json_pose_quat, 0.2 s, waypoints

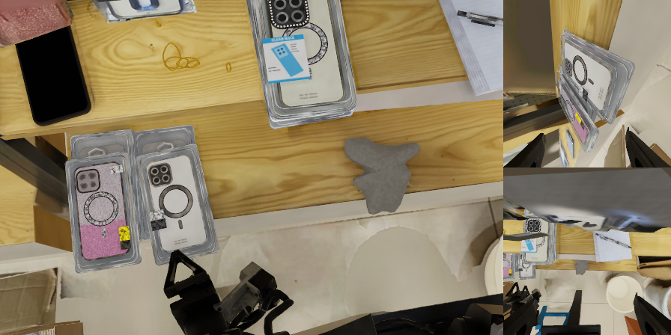R 272 -282 311, 47 -2 -88, -1 -100 2, 92. L 152 87 -185, 82 21 -53, -52 -12 -85, 73. Camera 94 -3 698, 22 -4 -97, -17 -99 0
{"right": {"position": [0.272, -0.282, 0.311], "rotation": [0.012, 0.970, 0.000, 0.244], "gripper": 0.092}, "left": {"position": [0.152, 0.087, -0.185], "rotation": [0.384, -0.689, 0.540, -0.294], "gripper": 0.073}}

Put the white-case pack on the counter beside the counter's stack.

{"left": {"rotation": [0.384, -0.688, 0.540, -0.295]}}
